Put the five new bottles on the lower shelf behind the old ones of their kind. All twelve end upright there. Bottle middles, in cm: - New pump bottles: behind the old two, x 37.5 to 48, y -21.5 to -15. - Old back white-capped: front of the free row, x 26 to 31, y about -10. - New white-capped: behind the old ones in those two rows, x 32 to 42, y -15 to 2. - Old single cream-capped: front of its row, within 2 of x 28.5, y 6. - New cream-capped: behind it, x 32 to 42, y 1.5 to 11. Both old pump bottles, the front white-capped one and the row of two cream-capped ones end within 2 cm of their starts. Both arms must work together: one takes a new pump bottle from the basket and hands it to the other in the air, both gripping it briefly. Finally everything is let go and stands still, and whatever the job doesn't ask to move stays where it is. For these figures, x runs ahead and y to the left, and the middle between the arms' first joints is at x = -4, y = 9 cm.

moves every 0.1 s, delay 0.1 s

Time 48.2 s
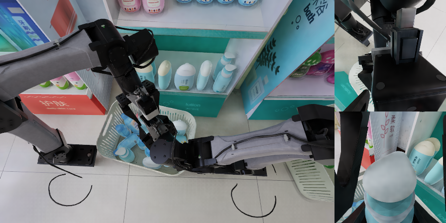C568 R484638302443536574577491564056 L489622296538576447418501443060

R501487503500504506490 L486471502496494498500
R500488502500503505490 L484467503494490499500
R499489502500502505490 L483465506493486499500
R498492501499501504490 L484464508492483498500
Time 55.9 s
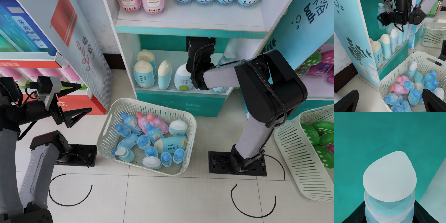C568 R541628392532510594594485470056 L438622315583529547549500413091

R537522502488527507490
R533523497488528507490
R531524494488529506490
R531527492489529505490
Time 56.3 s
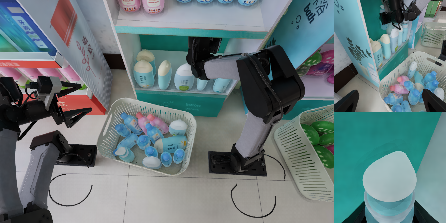C568 R549631394549519585587491451056 L438622315583529547549500413091

R531528490490529504490
R525523488491522501490
R521521488492518500490
R518518488494515498490
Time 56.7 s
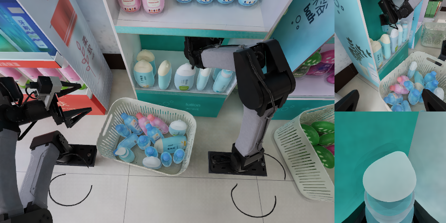C568 R555638394563528572576495435056 L438622315583529547549500413091

R517516491495514498490
R516513491495513497490
R512509493495509497490
R509505494496507497490
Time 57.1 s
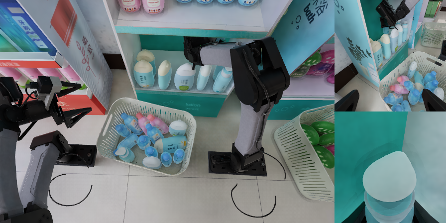C568 R557643394567532567571498429056 L438622315583529547549500413091

R506504496497504497490
R504505498497503498490
R504506499496502498490
R503505498497502498490
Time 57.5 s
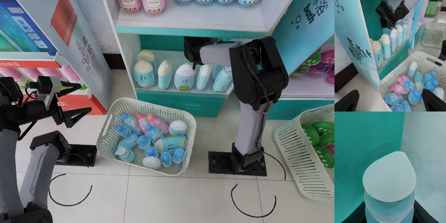C568 R557644394568533566570499429056 L438622315583529547549500413091

R503502498497503498490
R503500497497503497490
R504500497497503497490
R504500496497503496490
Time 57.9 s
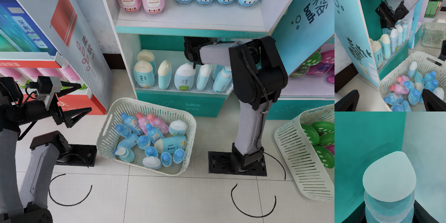C568 R557645395567534566570500429056 L438622315583529547549500413091

R504500496497503496490
R504500496497503496490
R505501495496503496490
R505501494497503496490
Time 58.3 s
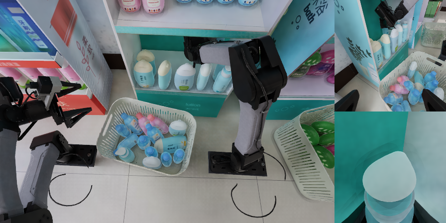C568 R557645395567534566570500429056 L438622315583529547549500413091

R504502495497502497490
R503501496498501498490
R501501498
hold
